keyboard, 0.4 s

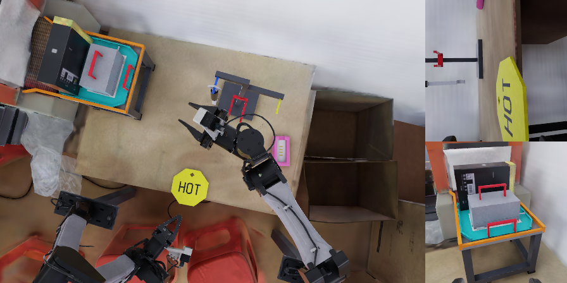R -63 708 112, -85 10 52, 52 0 86, 45. L -117 969 -200, 64 20 74, -8 98 -20, 58. Camera 1010, 0 100 6, 100 0 0

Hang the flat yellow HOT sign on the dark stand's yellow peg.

R> x1 L> d2 f11 w4 i1 j1
